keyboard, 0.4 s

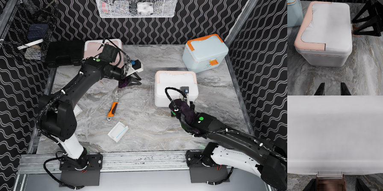R 184 765 360, 0 61 79, 100 0 -1, 53. L -19 688 431, 82 57 0, 2 -3 -100, 25. Camera 897, 1 89 46, 100 -1 0

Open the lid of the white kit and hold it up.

R> a1 r1 L> x1
